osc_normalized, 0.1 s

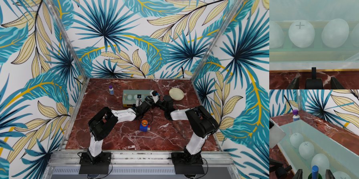R 405 -57 131, 65 73 -22, 75 -67 -1, 33. L 373 12 72, 77 -1 -64, -1 -100 1, 45. Camera -106 55 889, 62 -1 -78, 0 -100 1

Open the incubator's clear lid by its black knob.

[0.000, 0.000, 0.000, 0.000, 0.000, 0.000, 0.38, 0.001, -0.006, -0.005, -0.005, 0.001, -0.007, 0.15]
